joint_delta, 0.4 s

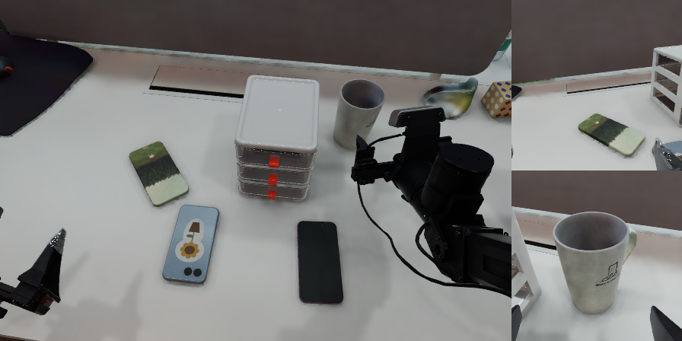R joints 7 107 52 41 -10 -3, 515 -210 126, 92 30 -25, 31 -95 -1, 87. L joints 0 0 1 4 10 3, 247 273 178, 98 -18 3, -18 -98 -4, 87. Camera 74 -48 601, 58 8 -81, 14 -99 0

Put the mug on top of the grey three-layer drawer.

R494525486534486492501
